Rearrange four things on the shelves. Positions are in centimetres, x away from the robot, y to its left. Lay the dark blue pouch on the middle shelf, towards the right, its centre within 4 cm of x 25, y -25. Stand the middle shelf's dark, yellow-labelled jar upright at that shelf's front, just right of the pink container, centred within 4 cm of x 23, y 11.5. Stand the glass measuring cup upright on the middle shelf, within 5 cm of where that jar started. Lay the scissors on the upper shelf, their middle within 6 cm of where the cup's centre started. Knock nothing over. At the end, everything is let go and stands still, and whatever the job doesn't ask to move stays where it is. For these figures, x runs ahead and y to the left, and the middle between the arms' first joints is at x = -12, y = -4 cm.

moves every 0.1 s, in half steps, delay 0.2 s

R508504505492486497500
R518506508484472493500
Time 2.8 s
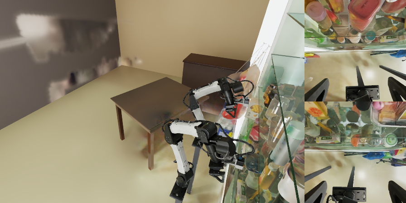C533 R586686376543587477453500412094 L651683496541587474450498413094

R526506511475460490495
R535498514468452484495
R543494516465448481494
R546492514465448481500
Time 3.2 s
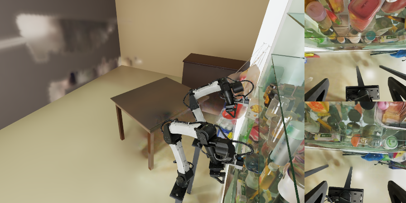C533 R587689377545586477461496408091 L651683496541587474450498413094

R548492514464448479500
R550490513464448479500
R551490515464448478494
R551488517461446476494
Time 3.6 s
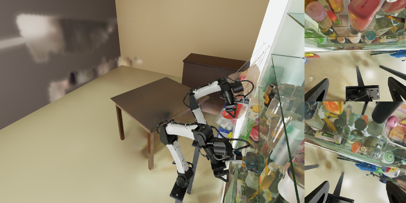C533 R591692379554581477482484403087 L651683496541587474450498413094

R551488517461448476495
R552486519461448476500
R553484520460448475500
R553484520459448473500
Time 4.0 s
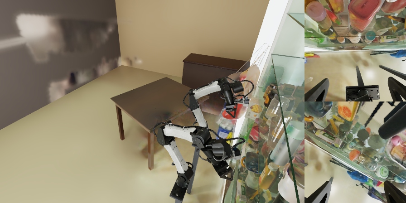C533 R596694381563575479500472404081 L651683496541587474450498413094

R554486522458450473494
R554484522457450472494
R554482524457450472494
R554480524456452470500
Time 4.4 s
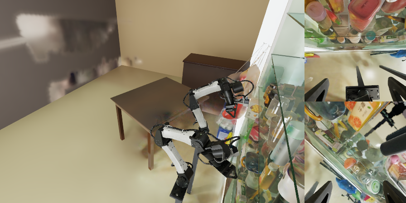C533 R602697384573566483521455413077 L651683496541587474450498413094

R554480529456452470495
R552480529457452467500
R552480529457452465500
R553480531457452465500
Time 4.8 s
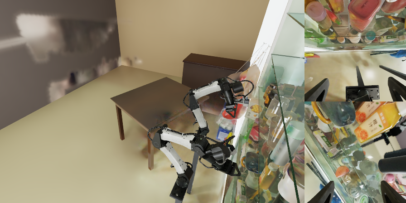C533 R608700387581558489533440428070 L651683496541587474450498413094

R552480536456452463495
R553478537455454462495
R551478538457454461494
R551476538456454459500
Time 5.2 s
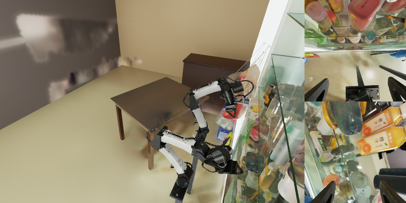C533 R614704391587548498540426446067 L651683496541587474450498413094

R551476538456456457495
R553480542456456457500
R553482544457458456500
R552482540460460458500
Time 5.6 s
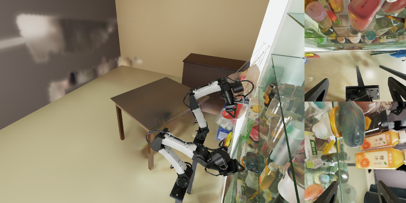C533 R621706396593537508537413468060 L651683496541587474450498413094

R539474534468468461500
R535466529473474463494
R530464529477478468494
R528466528480480471500
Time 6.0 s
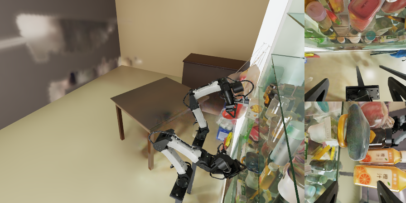C533 R627711400594529518531406486058 L651683496541587474450498413094

R522474524482482477500
R519480521486484480500
R517482521486486482500
R518486523488486481500
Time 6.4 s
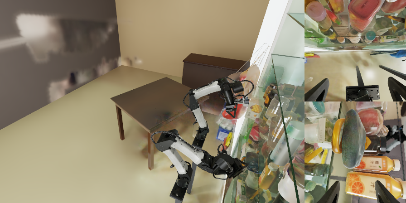C533 R631709402595522522524403494054 L651683496541587474450498413094

R516486524489486483500
R511484517491488487500
R506480515492490486500
R503480514493492488500
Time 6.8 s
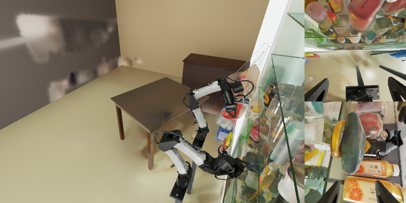C533 R633710403595520525521402498054 L651683496541587474450498413094

R503482514496492489500
R501488513497492493500
R501490513497492493500
R500492511496494495500
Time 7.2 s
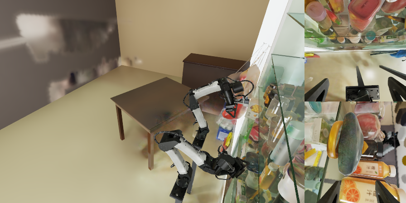C533 R634709404595517526518402500054 L651683496541587474450498413094

R501494508
R500496504
hold
hold
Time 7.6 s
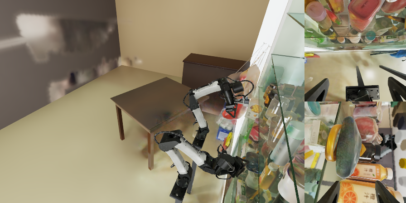C533 R634708405595515528515401502054 L651683496541587474450498413094

hold
R507502502
R515506505
R522514507
R524518501
R526518496501506497500
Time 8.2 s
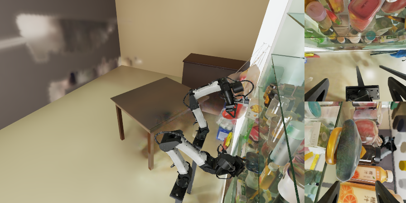C533 R635708406594515530515401503054 L651683496541587474450498413094

R526516494501508497500
R528512496502508499500
R530504495501508497500
R532498494501508497500
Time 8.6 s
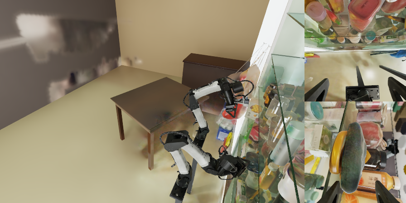C533 R639712409593516532516401504054 L651683496541587474450498413094

R534492493501510497500
R529490491504510499500
R521492488504510500500
R514494486505510502500
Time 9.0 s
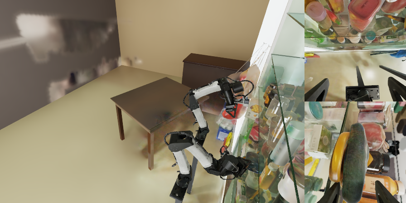C533 R642714410593515532514401505054 L651683496541587474450498413094

R511494485505508502500
R511494485505508502493
R512494487505508502493
R510494488505508502486
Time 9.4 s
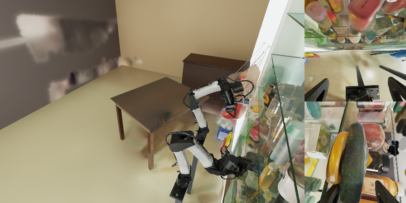C533 R643713410594515532514401505053 L651683496541587474450498413094

R507492491503506501486
R502498495501502502486
R501500497501500502486
R500500500500500500486
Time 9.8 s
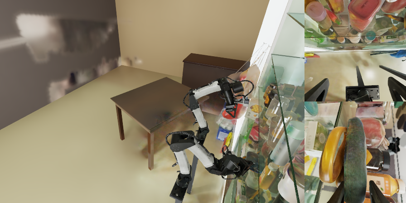C533 R644713409595515529515401503036 L651683496541587474450498413094

R500498500499500498486
R500494500499500496486
R500492500499500496488
R500492500499500496489
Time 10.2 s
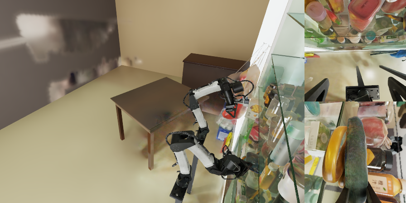C533 R644714408594517528517401502020 L651683496541587474450498413094

R500492500499500496490
R500492500499500496493
R500492500499500496493
R499474503502500489490
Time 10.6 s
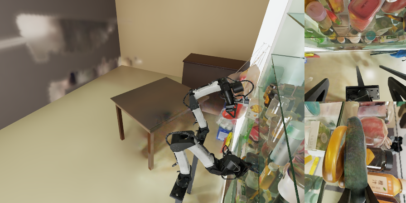C533 R644714408594517528517401502018 L651683496541587474450498413094

R495458504504500481490
R493440505505500474490
R490430506506500470490
R488444507506498476490
